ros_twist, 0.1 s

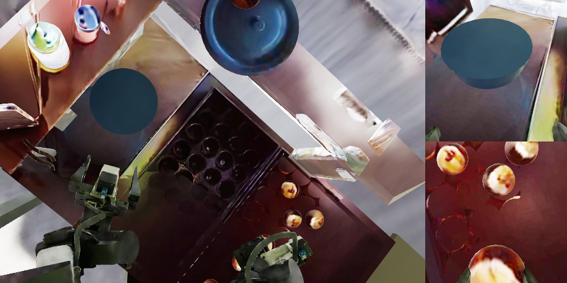R 243 -444 65, 38 -35 -85, -67 -74 0, 38. L 311 -77 60, 89 5 -45, 5 -100 -1, 92. Camera 362 -105 962, 7 -17 -98, 31 -93 19

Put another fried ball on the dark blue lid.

right_twist: {linear: {x: 0.049, y: 0.097, z: 0.289}, angular: {x: -0.03, y: 0.01, z: 0.34}}
right_gripper: {position: 0.027}
left_twist: {linear: {x: 0.000, y: 0.000, z: 0.000}, angular: {x: 0.00, y: 0.00, z: 0.00}}
left_gripper: {position: 0.092}
